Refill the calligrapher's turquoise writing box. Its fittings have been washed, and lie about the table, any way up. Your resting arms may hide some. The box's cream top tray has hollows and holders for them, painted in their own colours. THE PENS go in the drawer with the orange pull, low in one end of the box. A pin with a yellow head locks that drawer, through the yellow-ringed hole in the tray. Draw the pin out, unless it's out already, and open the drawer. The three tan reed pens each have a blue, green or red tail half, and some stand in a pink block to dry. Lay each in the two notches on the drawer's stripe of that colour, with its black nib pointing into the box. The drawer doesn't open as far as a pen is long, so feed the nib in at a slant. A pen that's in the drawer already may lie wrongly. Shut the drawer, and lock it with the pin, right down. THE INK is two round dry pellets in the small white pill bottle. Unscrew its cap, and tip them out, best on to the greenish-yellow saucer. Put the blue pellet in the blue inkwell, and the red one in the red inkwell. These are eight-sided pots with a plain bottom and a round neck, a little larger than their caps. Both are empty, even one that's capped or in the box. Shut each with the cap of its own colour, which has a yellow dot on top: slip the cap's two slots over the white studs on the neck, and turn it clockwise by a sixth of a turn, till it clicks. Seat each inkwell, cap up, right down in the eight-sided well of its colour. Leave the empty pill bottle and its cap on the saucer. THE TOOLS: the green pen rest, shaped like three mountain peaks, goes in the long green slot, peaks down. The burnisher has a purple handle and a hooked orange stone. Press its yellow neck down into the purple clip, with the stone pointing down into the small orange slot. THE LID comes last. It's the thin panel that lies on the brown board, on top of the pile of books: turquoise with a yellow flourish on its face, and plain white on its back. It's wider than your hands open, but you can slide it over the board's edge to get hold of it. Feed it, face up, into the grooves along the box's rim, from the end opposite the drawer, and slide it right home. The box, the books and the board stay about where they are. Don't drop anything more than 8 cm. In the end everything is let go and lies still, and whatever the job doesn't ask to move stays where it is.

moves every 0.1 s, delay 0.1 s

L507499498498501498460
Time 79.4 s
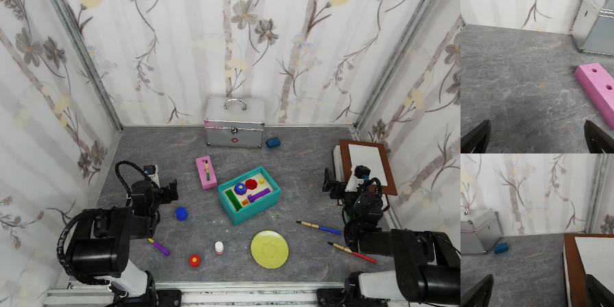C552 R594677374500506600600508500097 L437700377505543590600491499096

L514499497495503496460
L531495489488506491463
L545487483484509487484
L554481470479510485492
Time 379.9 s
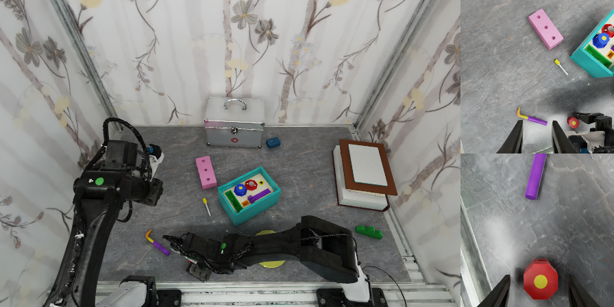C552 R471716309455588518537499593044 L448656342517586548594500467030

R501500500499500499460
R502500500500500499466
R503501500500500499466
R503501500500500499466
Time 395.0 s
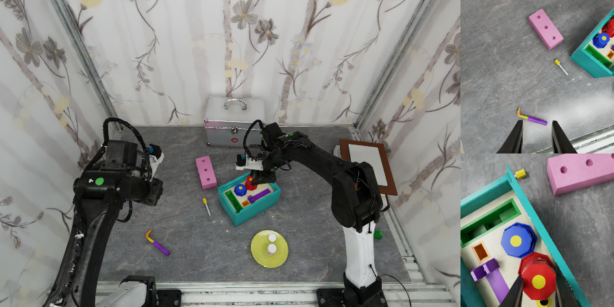C552 R520696375452588499500501600034 L448656342517586548594500467030

R500492499
R500491500
R500492501
R499493501
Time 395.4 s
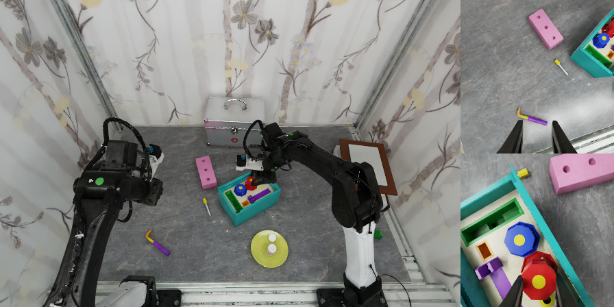C552 R520695374452588499500501600034 L448656342517586548594500467030

R499496501
hold
hold
hold
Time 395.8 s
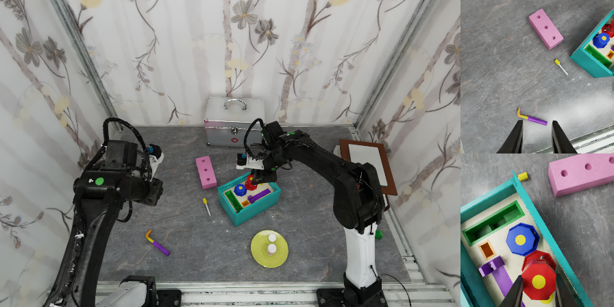C552 R520694374452588500500500600034 L448656342517586548594500467030

R500496501
R500492501
R501480502
R504471502499501500490
R517469510499504499490
R531473517497506498490
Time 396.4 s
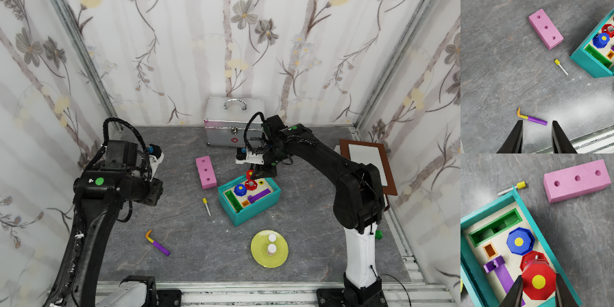C552 R519684377450587503500497600034 L448656342517586548594500467030

R552485526495510498490
R569496535494512497490
R571524534491512497490
R565545529489510497490
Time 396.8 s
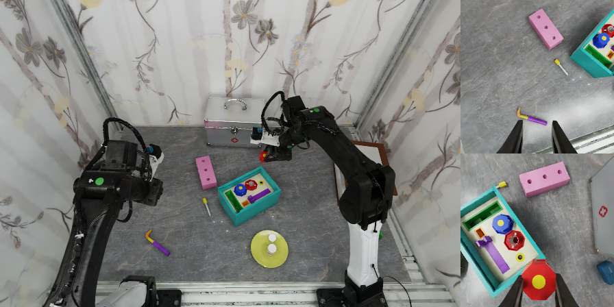C552 R540675391452586514516493598034 L448656342517586548594500467030

R549572518489507498490
R538586512491504499490
R526593504493502500490
R521590505497502501490
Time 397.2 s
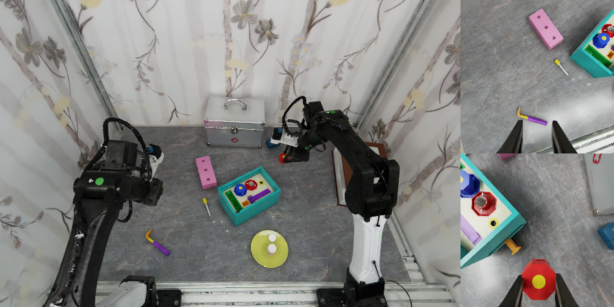C552 R552692393455589509522501598034 L448656342517586548594500467030

R513569506
R510551507502501502490
R505531508502500503490
R502523504
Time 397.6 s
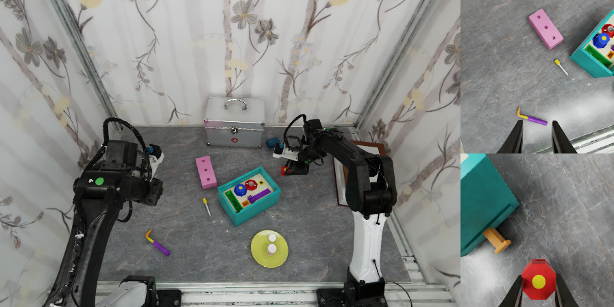C552 R556707394455589511523500597034 L448656342517586548594500467030

R502520500498500502490
R502521497496500502490
R502521495495500502490
R502521494495500502490
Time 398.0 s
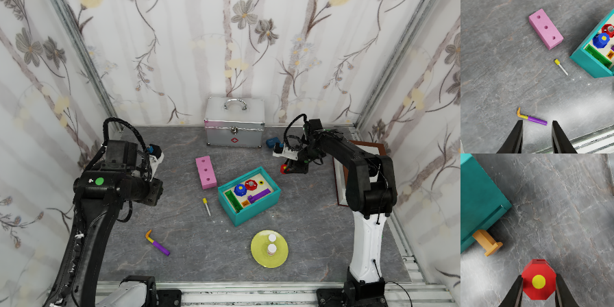C552 R556707395455588513523497597034 L448656342517586548594500467030

R502520493495500502490
R501514494496500501490
R500505498
R499499501
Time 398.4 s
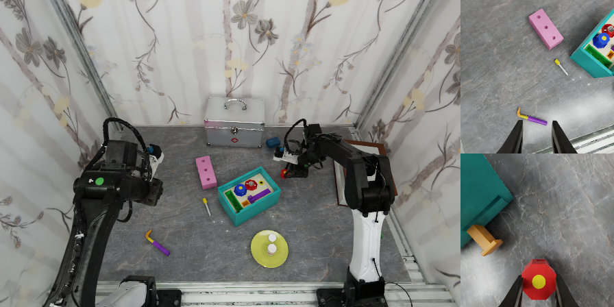C552 R556712393454588509523502597034 L448656342517586548594500467030

R499497501
R499497501
R500497501
R500498501
R500498501
R500498501
R500498501
R500498501
R500498501
R501501502502500501490
R502504503
R502507503503500501490
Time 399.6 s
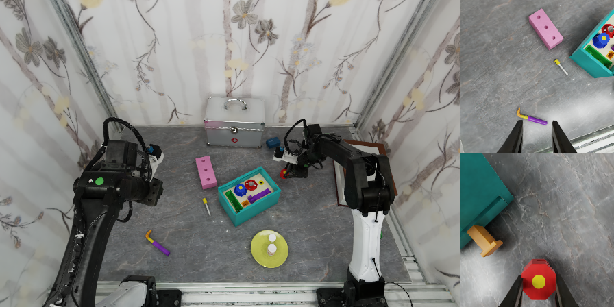C552 R556712394453588511523501597034 L448656342517586548594500467030

R503510500502500502490
R503513497
R503512496
R502509497
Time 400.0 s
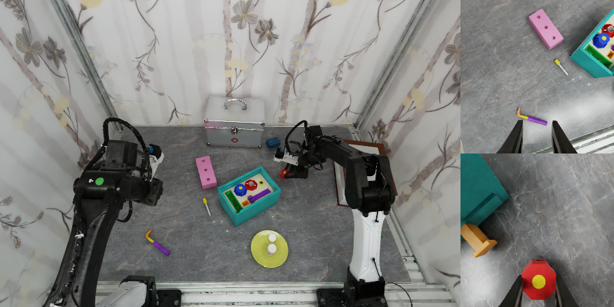C552 R557714394452587512523499597034 L448656342517586548594500467030

R501506498
R501505498
R501505497
R501505497
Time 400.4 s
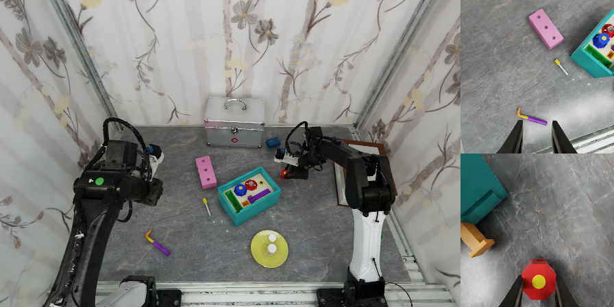C552 R557715395452587512523499597034 L448656342517586548594500467030

R501505496
R501504497
R501503497
R500502499
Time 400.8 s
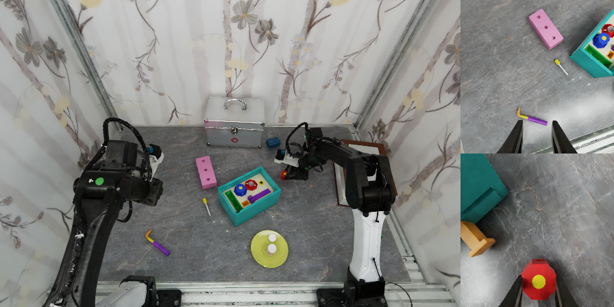C552 R557715394452587512523499597034 L448656342517586548594500467030

hold
hold
hold
R500500500500499500519
R500501500500499500519
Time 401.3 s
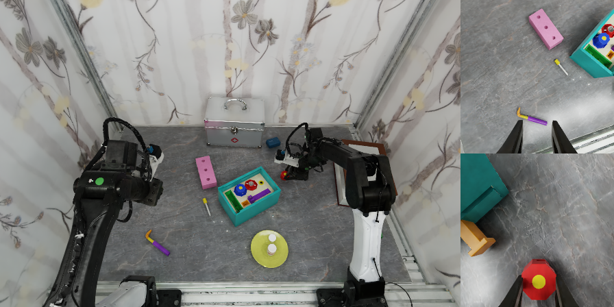C552 R557716394452587512523499597043 L448656342517586548594500467030

R500500500500500500518
hold
hold
hold
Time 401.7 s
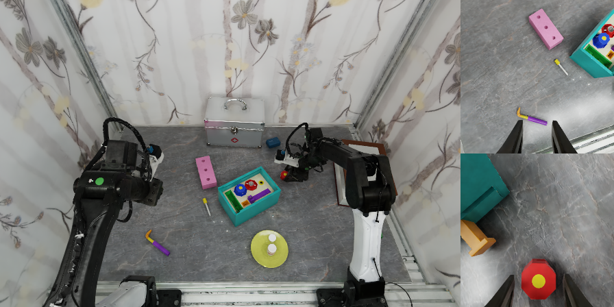C552 R557716394452587512523499597052 L448656342517586548594500467030

hold
R502497499
R504493499
R509483497500502500500
R514473496500503499500
R512467494499512498510
R508460493500519496510
R501464493500532494505
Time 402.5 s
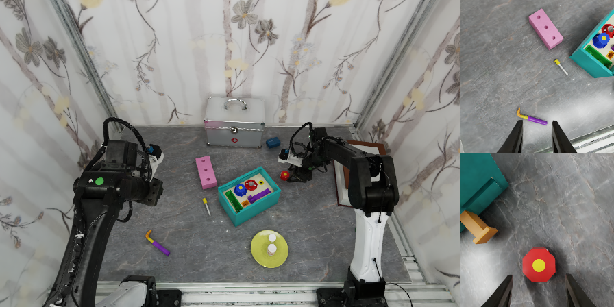C552 R561711391454588514534503594061 L448656342517586548594500467030

R498473494500542493500
R495486496502549496500
R496493500504552498500
R501492508507546500500
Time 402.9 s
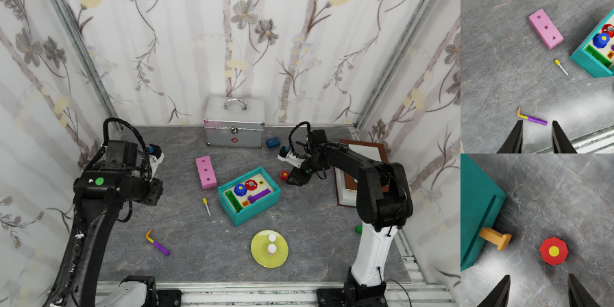C552 R558711384467591524568506573061 L448656342517586548594500467030

R504487516510538501500
R504481520511525501500
R504480518511516500500
R502479516510509500500
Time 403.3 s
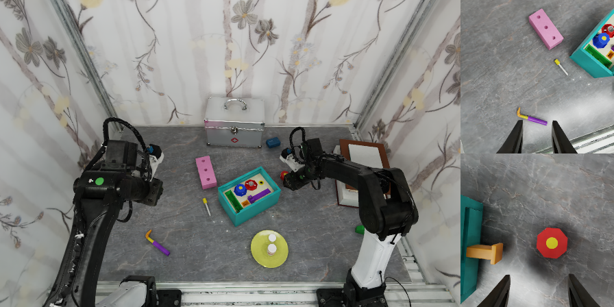C552 R559711385472590533583505556061 L448656342517586548594500467030

R501481512509505499500
R500482509508503499500
R500483508507502498500
R500485507506502499500
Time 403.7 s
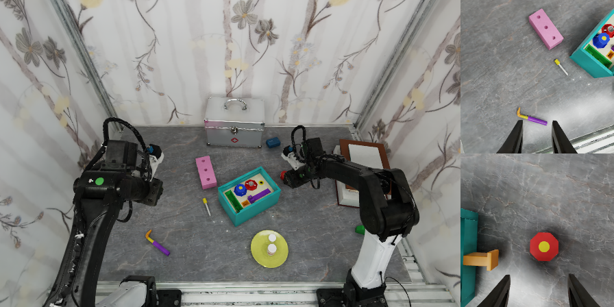C552 R559709387474589537585503553061 L448656342517586548594500467030

R500490506504501499500
R501496503
hold
hold
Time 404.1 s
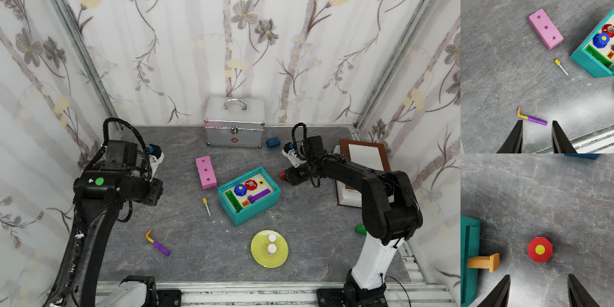C552 R559707388475588541586500552061 L448656342517586548594500467030

hold
hold
R495508508502500500500
R491515516504500500500
R490522518503500500500
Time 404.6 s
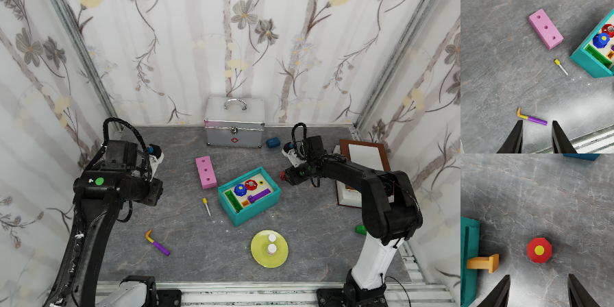C552 R558706390475587543585499552061 L448656342517586548594500467030

R492530515
R496528511
R498520510
R499513508
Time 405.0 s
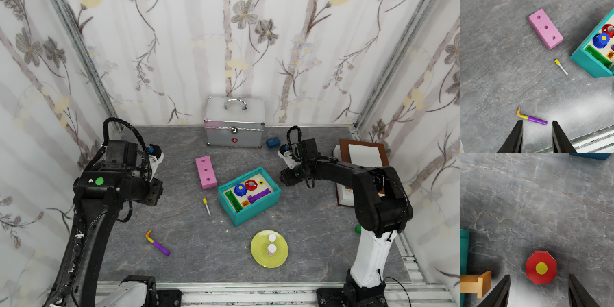C552 R557713393475587543585499552061 L448656342517586548594500467030

R499510506
R499510503
R500511502
R500511501
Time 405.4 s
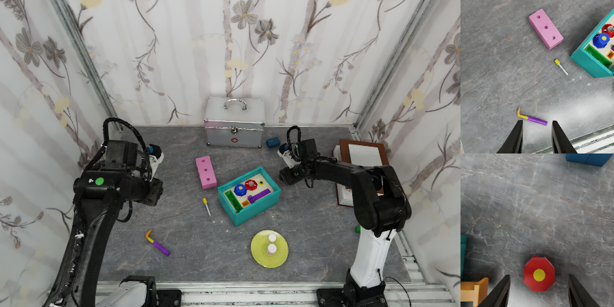C552 R556713394475586545585498552061 L448656342517586548594500467030

R500511501
R500510500
R500505501
R500500502
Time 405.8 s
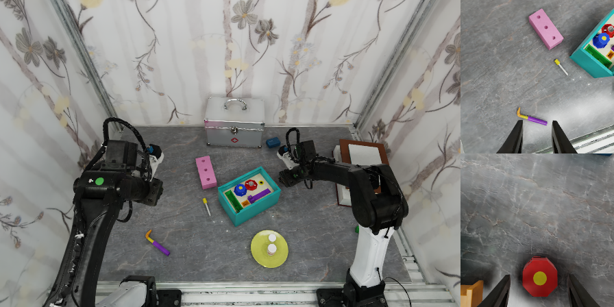C552 R557716393475587542585499552061 L448656342517586548594500467030

R499498503
R500498502
hold
hold
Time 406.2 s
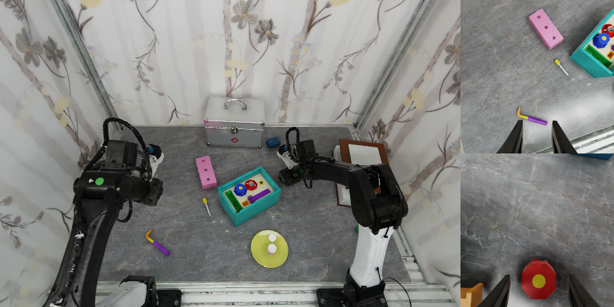C552 R556716394475586544585499552061 L448656342517586548594500467030

hold
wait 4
R500501499499500500460
R500501499499500500460
R500501499499500500460
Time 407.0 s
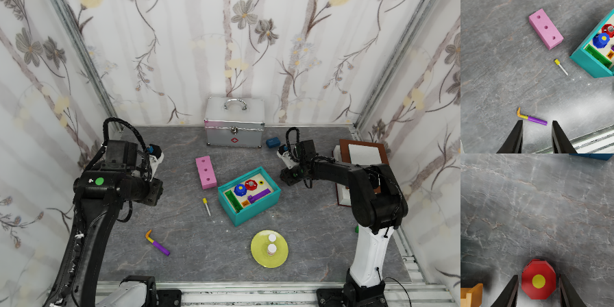C552 R556716394475586544585499552034 L448656342517586548594500467030

R500501499499500500467
R500501499499500500467
R500501499499500500467
hold
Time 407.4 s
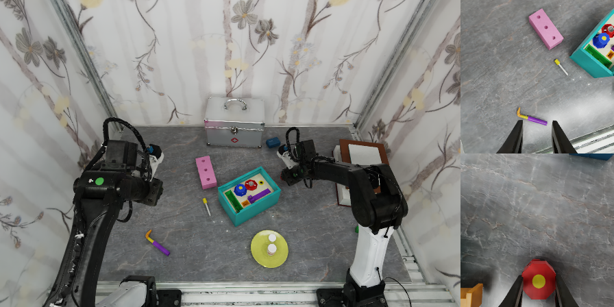C552 R556716394475587543585499552034 L448656342517586548594500467030

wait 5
R500497499
R500492499
R496479500499497499490
R492467502500495499490
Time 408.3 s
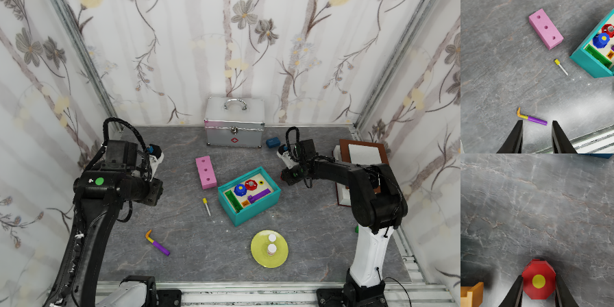C552 R556715393476588541585499552034 L448656342517586548594500467030

R477448504500486499490
R465435502500477498490
R451424492499466498490
R446425480497460498490
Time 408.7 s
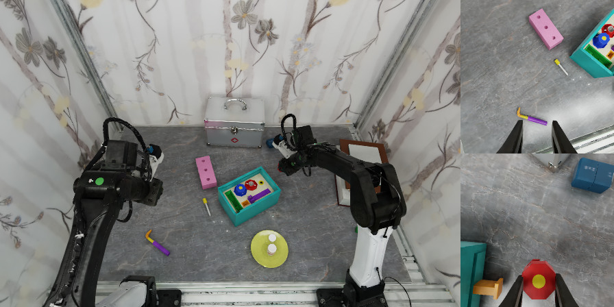C552 R548696399471587540576496564034 L448656342517586548594500467030

R448436462494456497490
R452449449491455497490
R459476441489455497490
R463495439490456498490
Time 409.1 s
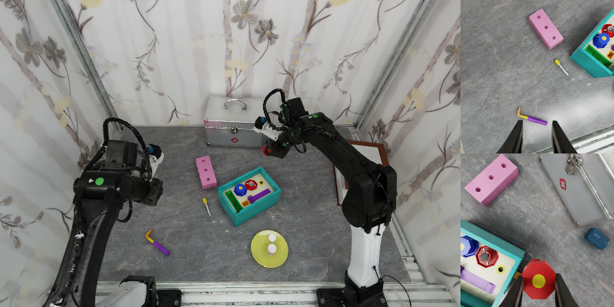C552 R531673392458587527544494590034 L448656342517586548594500467030

R469527444491461499490
R472547452493465501490
R479553465496474502490
R484549479499482504490
